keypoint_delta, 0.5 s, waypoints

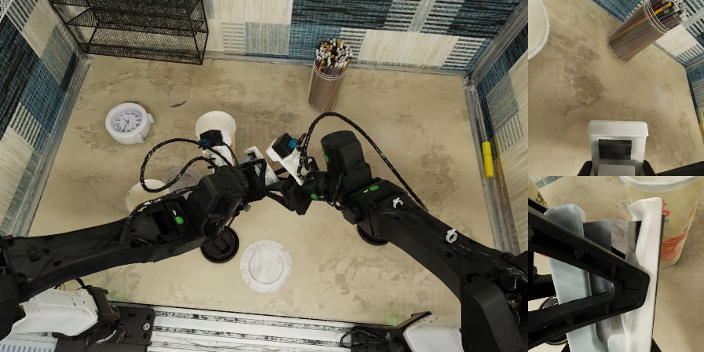R 21 683 304, -80 53 28, 46 24 86, 40. L -12 652 329, 44 45 78, 77 -63 -7, 30. Camera 834, 1 90 43, 100 -1 0

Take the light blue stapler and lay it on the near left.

R501498499485493471517510530 L500501500487508501514488499
